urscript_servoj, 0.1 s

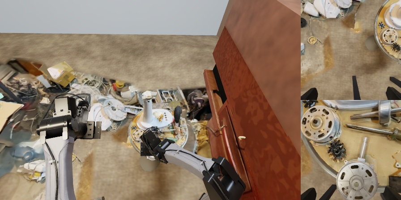R joints 44 91 58 -31 15 39, 290 -6 86, 47 11 -88, 4 -99 -10, 91. L joints 13 76 98 -85 7 11, 272 273 311, 46 -2 -89, 0 -100 2, 92. Camera -62 26 893, 66 -3 -75, -2 -100 2
servoj([0.7640, 1.5932, 1.0105, -0.5380, 0.2568, 0.6848]) # right
rq_move(3) # right
servoj([0.2276, 1.3291, 1.7121, -1.4749, 0.1297, 0.1880]) # left
rq_move(0) # left

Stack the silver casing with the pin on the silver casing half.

servoj([0.7720, 1.6026, 0.9905, -0.5006, 0.3075, 0.7181]) # right
rq_move(1) # right
